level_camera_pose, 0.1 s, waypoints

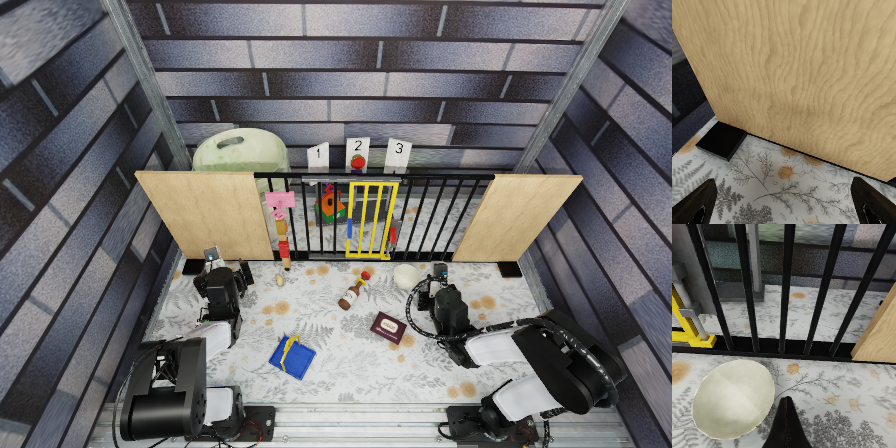R 274 801 469, -1 31 95, 100 -6 2, 0. L -306 777 487, -33 35 88, 93 -3 37, 95. Camera 886, 1 77 64, 100 -1 0
R568700367499531595600494502000 L424694372467535588593497537095

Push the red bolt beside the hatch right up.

R557695366492522597600499508000
